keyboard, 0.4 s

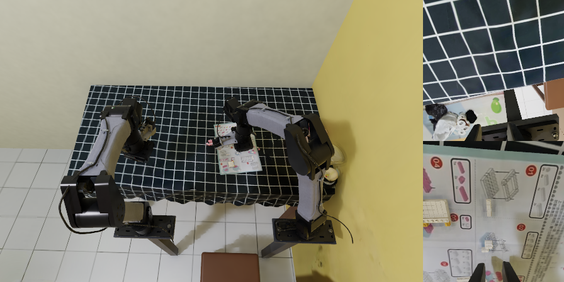R 109 841 483, -1 100 2, -18 -2 98, 17. L -250 742 382, 0 100 -1, 96 0 -28, 26. Camera 879, -1 85 52, 100 1 0

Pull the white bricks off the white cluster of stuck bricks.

R> w1
